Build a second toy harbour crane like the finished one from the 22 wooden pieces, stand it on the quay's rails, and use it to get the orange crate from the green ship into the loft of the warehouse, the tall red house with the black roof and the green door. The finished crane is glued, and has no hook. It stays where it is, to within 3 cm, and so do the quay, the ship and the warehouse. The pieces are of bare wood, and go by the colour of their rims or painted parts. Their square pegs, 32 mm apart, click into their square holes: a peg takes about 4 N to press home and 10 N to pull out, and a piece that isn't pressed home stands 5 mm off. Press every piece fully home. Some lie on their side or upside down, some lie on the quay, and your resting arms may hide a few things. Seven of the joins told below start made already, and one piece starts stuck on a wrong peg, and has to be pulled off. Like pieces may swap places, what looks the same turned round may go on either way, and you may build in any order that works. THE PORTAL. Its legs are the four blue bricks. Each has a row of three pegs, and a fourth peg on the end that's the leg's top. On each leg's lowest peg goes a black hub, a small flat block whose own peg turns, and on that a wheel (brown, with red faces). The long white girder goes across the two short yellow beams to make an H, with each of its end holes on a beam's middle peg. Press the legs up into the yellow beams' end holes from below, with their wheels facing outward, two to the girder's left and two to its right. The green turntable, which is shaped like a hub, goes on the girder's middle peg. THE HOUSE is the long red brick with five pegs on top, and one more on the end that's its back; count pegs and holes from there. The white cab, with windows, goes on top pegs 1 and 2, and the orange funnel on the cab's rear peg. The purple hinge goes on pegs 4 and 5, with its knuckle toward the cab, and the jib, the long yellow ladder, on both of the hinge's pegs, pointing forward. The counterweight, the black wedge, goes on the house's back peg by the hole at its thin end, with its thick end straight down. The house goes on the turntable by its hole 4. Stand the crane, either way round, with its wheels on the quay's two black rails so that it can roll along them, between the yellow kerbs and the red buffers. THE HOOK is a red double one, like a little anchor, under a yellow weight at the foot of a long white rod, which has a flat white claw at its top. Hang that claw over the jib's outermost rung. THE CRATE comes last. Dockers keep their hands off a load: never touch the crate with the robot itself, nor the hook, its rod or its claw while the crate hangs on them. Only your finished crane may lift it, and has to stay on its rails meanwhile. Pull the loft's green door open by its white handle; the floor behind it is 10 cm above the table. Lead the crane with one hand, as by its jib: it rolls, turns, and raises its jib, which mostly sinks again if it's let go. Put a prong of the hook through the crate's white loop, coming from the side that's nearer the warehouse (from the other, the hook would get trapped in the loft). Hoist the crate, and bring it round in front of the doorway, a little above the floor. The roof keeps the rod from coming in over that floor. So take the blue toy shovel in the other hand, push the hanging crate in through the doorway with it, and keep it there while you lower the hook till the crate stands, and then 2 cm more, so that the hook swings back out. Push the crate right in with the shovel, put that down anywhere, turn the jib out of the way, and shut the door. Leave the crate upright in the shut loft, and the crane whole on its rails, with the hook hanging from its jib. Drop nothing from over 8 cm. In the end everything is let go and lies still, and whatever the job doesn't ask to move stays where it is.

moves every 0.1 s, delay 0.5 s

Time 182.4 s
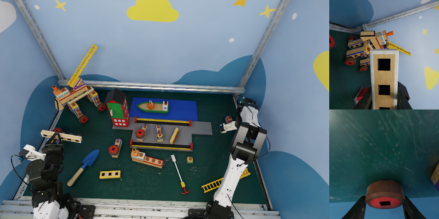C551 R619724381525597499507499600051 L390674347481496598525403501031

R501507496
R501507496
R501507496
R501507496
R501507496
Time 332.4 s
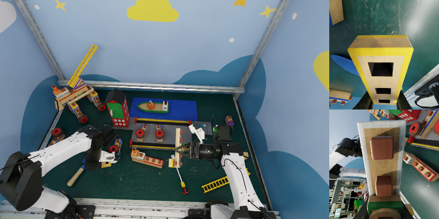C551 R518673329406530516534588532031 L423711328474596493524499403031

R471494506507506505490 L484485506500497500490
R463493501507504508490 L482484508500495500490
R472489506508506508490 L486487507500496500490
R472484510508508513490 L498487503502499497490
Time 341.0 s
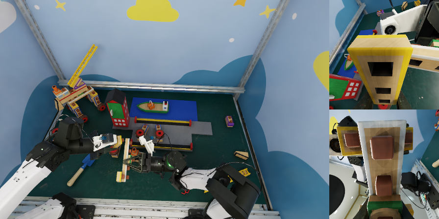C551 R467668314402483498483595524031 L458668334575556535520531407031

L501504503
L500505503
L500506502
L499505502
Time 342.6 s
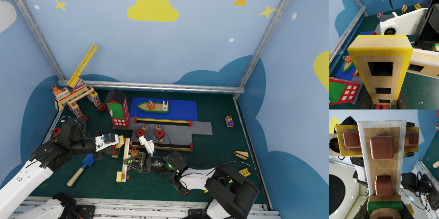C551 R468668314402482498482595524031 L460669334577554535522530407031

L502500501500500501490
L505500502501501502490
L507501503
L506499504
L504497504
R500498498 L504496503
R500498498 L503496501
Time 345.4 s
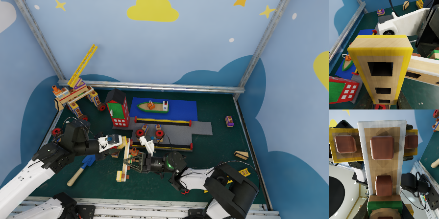C551 R468670315402483500483596523031 L462671334574556537523530407031

R500494498 L502495498501503499490
R500494498 L501495498
R500494497 L501495498
R500494498 L502495498
R500494498 L502495498
R500495498 L502495498
R500494498 L502495498
R500494498 L502495498
R500494498 L502495498
R500497499501500501490 L505493496501504498490
R499499500500500500490 L509492493501506497490
R499498499 L509493495500509495490
R499497498501499500490 L509494497499512493490
R499497497 L510495497499516491490
R499496496501498501490 L511495496500518490490
R500495495502497501490 L511493496501519489490
R500494494502497502490 L511493497501518489490
R500493493503497502490 L511494497501518489490
R500492492503496502490 L510494497501517490490
R498492487504494502490 L510494496501514492490
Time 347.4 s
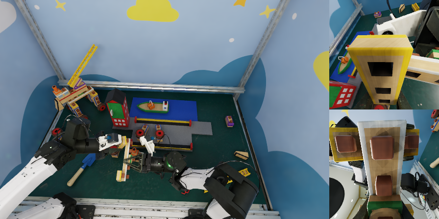C551 R467670315401483501484596522031 L462672335578554530518527405031

R497491483504491502490 L510494494501511494490
R496491479505489502490 L510494492502506495490
R496491475505487502490 L511494491502503495490
R496491476505488502490 L510494492502504498490
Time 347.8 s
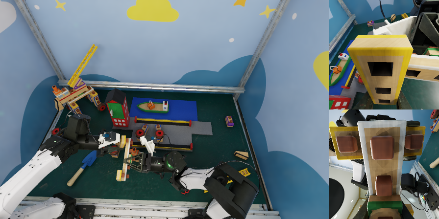C551 R467670315401483501484596522031 L463672336585549520509524403031

R496492476505488501490 L509494493501506501490
R495493478504489501490 L509496495500509502490
R495493478504489501490 L509496495499511501490
R496494483503491501490 L506497496500509499490
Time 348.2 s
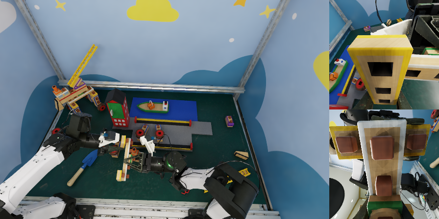C551 R468670315401483501484596522031 L465672336589545513503523403031

R497495487503493501490 L504497495500507497490
R498495490502495501490 L502496495500505496490
R499496493502496501490 L501496496500504496490
R499497496502498501490 L500497497499503495490
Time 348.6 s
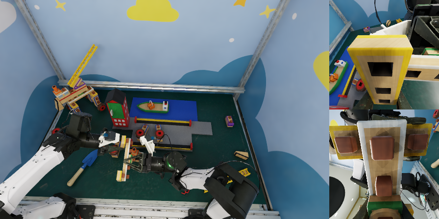C551 R468669315402482500483596523031 L465671336588545512501524403031

R499497498501499500490 L499497497499503495490
R499498498 L498497496500498496490
R499498498 L497498496501493497490
R499498498 L497497496501496499490
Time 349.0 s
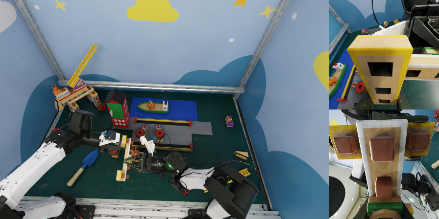C551 R468669315402482500482596523031 L466671336589545509497524403031

R499497499 L497497499499499501490
R500497501 L499497502
R500497501 L499497501
R500497501 L500497499
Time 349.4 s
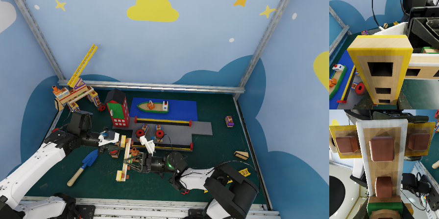C551 R468669314402482499482595524031 L465671335590542509498524403031

R500497501 L500496499
R500497500 L499496499
R500497501 L499496499
R500497501 L499496499
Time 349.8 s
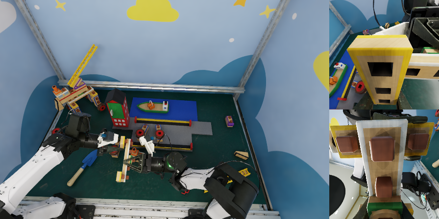C551 R468669314402482498482596524031 L465671335590542510500524403031

R500496501 L499496499
R500496501 L499496499
R500497501 L500496499
R500496501 L500496499
R500496501 L500496500
R500496501 L500496500
R499498497501498500490 L504499500500503500490
R498499493501496500490 L509503499499505500490
R497499489501494500490 L509503499499505499490
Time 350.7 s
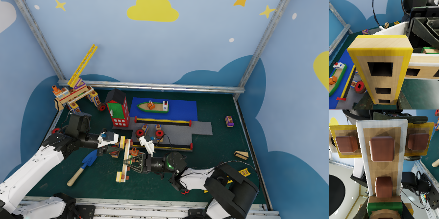C551 R468669314402482498482596524031 L465671335590543510499524403031

R496498484502492500490 L508503498500504500490
R496497480503490500490 L509502496501502499490
R495496476503488500490 L509502495501500498490
R495496478503488500490 L507501497500500501490
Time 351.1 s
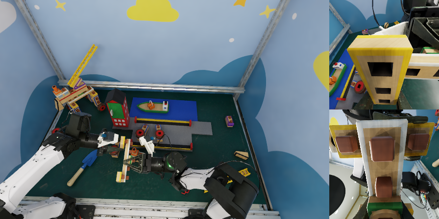C551 R468669314402482498482596523031 L465671335590543509499523403031

R495497479503488500490 L506501497500502504490
R495497480503489500490 L507501499500505504490
R495497480503489500490 L507502500499508504490
R495499480502489499490 L507505500499507500490
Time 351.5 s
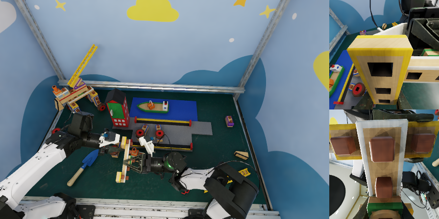C551 R467669313402482498482596523031 L466672334590542507497523403031

R495499479502489499490 L506506499499506497490
R496500485502492499490 L502504499500500495490
R497500490501494499490 L500503499500497494490
R498499492501495500490 L500501499501496495490
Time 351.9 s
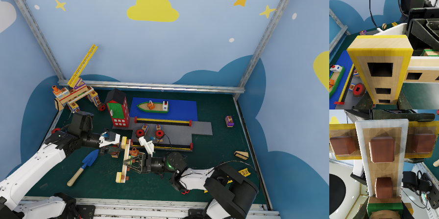C551 R468669313402482497481595524031 L466671334590543506495523403031

R500496496502498501490 L499497501501497496490
R500496500502501502490 L498495503501498497490
R501496504501502502490 L497495504501498498490
R501496503501502502490 L498495503501498498490
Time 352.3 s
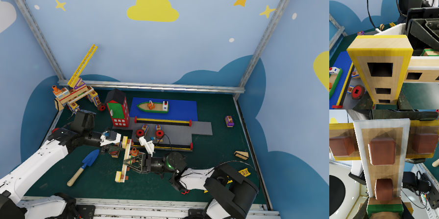C551 R467670314402483498483596523031 L467672335590543503493522403031

R501496502 L495494502501497502490
R501496502 L492494502501496506490
R501496502 L492493502501496507490
R501496503 L493494503502497504490
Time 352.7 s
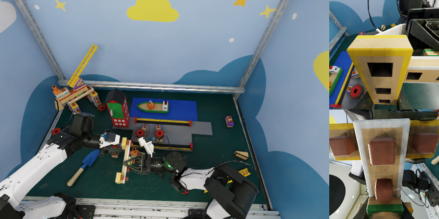C551 R467670313401484496483596522031 L467673334591541505495522403031

R501499502 L495497504502499500490
R500501502 L495499505
R500501502 L495499505
R500500503 L495499504
R501501503 L495499504
R501501503 L495499505
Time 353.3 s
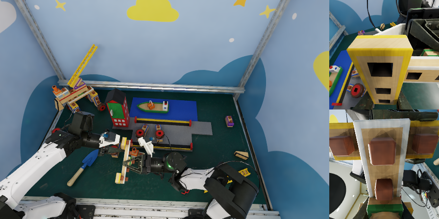C551 R467669312402482496482596523031 L466671333590543505494522403031

R500501503 L495499505
R500500503 L495499504
R500501503 L495499504
R500500503 L495499504
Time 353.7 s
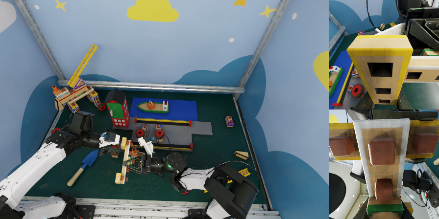C551 R467669312402482496482596523031 L466671333590543504494523403031

R500500503 L495499504
R501501503 L495499504
R501501503 L495500504
R501501503 L495500504
R501502503 L495500504
R501502503 L496501504
R501502503 L496501505500497501527
R501502503 L496501505500497501527
R501502503 L496501504500497501524
R501502503
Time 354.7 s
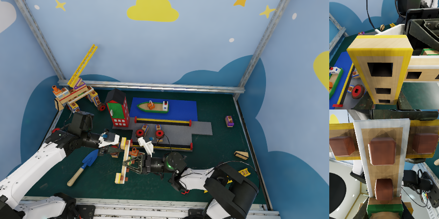C551 R467669312402482495481595523031 L466671333591542504493523403031

R501502503 L501502499
R501502502 L501502498
R500502501 L491497497
L482493496
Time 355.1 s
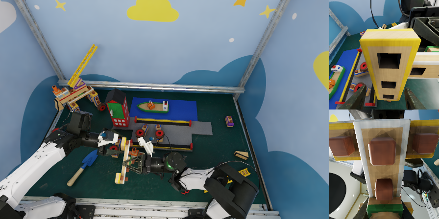C551 R467669312402482495481595523031 L465671335591542506496524403057

L475488494
L475485488498503500500
R511499507500503500490 L485491485497505499500
R523498514500506500490 L495498483495506499500
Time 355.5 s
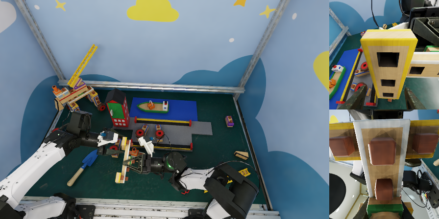C551 R467669313402482496482595523031 L465671335590542507496524403057

R534496520500509501490 L502504484494506499500
R538490518502510502490 L504503488495504499500
R536489515502508502490 L504501490496503499500
R535491514501508501490 L506501494493502501500
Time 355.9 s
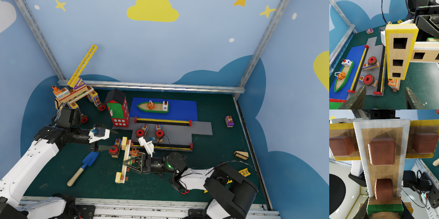C551 R468669313402482497482596523031 L456666338589543513501527404057

R535494516500508500490 L509501496490501503500
R534496515499508500490 L510501498488500504500
R534498515499509499490 L512504501485498507500
R534500515498510499490 L513507502482496510500
